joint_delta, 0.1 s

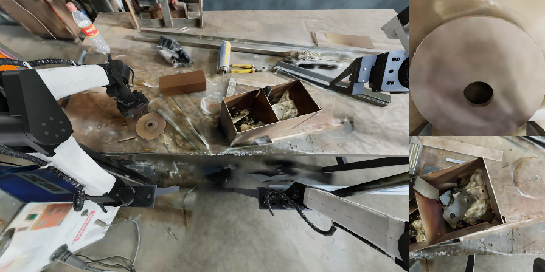R joints -14 76 99 -83 -7 -12, 275 -356 311, 51 0 -86, 1 -100 0, 94. L joints 3 116 79 -49 -3 -40, 387 337 14, 8 5 -100, 68 -74 2, 79. Camera 45 -1 554, 36 2 -93, 1 -100 -2

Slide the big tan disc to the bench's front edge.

L473470450504492468498
